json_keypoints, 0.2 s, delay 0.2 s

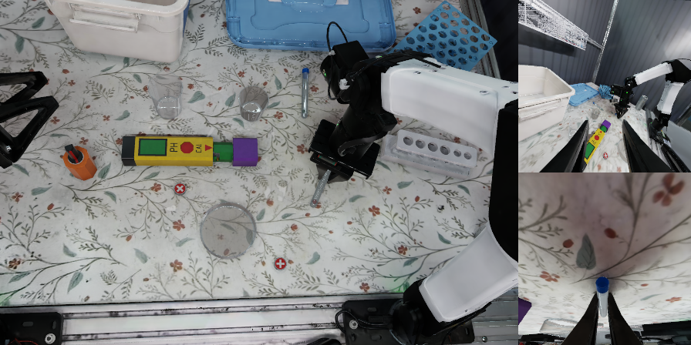R 243 -200 14, -18 10 -98, -45 -89 -1, 12. L 249 183 258, 49 -86 9, -84 -44 32, 43. Camera -1 3 694, 34 -12 -93, -4 -99 11
{"right": {"points": [264.2, -212.5, 131.5, 249.9, -185.6, 14.3, 235.4, -214.3, 13.9]}, "left": {"points": [189.7, 286.3, 246.8, 222.6, 168.6, 267.9, 275.3, 196.5, 247.7]}}

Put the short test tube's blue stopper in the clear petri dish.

{"right": {"points": [257.8, -205.9, 162.1, 243.0, -188.4, 43.9, 234.7, -206.6, 43.9]}, "left": {"points": [194.3, 258.3, 248.0, 219.8, 137.7, 262.4, 270.3, 161.4, 232.3]}}
